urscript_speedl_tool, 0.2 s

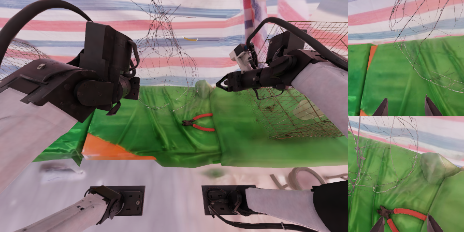R 202 323 347, -47 68 56, 87 25 44, 47. L -164 278 289, -20 64 74, 97 25 5, 41. Camera 549, 1 86 51, 100 -1 0

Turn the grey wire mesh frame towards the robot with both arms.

speedl(in_tool([0.029, 0.007, 0.097, 0.54, 0.29, -0.29]), a=5) # right
rq_move(128) # right
speedl(in_tool([0.034, 0.073, 0.044, 0.30, 0.31, 0.14]), a=5) # left
rq_move(141) # left
